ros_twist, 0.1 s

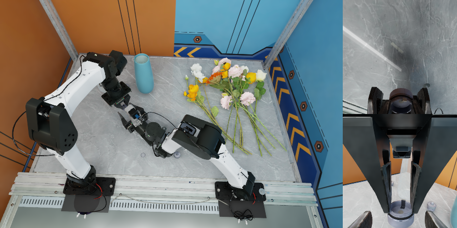R 296 183 125, 68 72 15, 71 -70 11, 59. L 302 189 149, -1 -14 -99, 71 -70 9, 22. Camera -139 -12 837, 51 0 -86, 3 -100 2

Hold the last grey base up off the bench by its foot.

right_twist: {linear: {x: 0.000, y: 0.000, z: 0.000}, angular: {x: 0.00, y: 0.00, z: 0.00}}
right_gripper: {position: 0.060}
left_twist: {linear: {x: 0.000, y: 0.000, z: 0.000}, angular: {x: 0.00, y: 0.00, z: 0.00}}
left_gripper: {position: 0.009}
